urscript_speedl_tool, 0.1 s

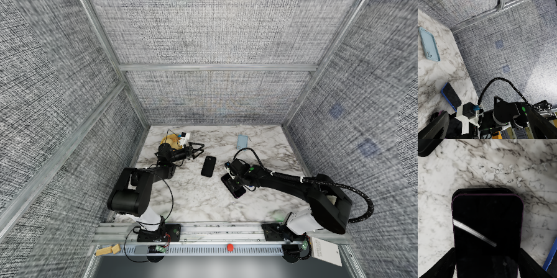R 144 759 296, -17 96 24, 83 1 55, 71. L -38 575 411, 95 -5 30, 5 -94 -33, 93. Camera 795, 0 77 64, 100 0 0

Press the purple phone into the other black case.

speedl(in_tool([-0.004, 0.002, 0.000, 0.00, 0.00, 0.00]), a=5) # right
rq_move(116) # right
speedl(in_tool([0.000, 0.000, 0.000, 0.00, 0.00, 0.00]), a=5) # left
rq_move(0) # left
